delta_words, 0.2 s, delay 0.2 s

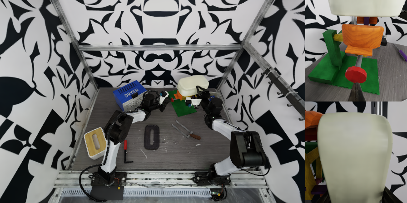R 295 629 589, -30 -1 95, 0 -100 -2, 69. L 122 738 587, 87 18 47, 48 0 -88, 0. Camera 894, 0 78 62, 100 0 0

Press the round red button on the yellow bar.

R right 0 tipaway 0 close 40 L up 2 away 1 tipaway 1 open 1
